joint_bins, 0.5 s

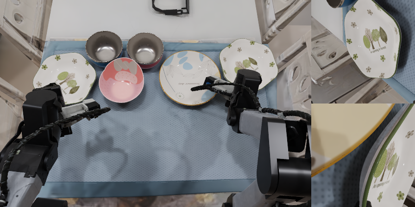R joints -4 100 36 22 13 -79, 401 -302 32, 71 -29 -64, 60 -24 77, 4. L joints -6 52 34 -24 -12 80, 288 235 154, 75 14 -65, -64 -11 -76, 93. Camera -1 0 850, 38 -3 -92, -1 -100 3

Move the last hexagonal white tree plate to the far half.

130 121 125 116 131 129 72 128 128 128 128 128 128 255
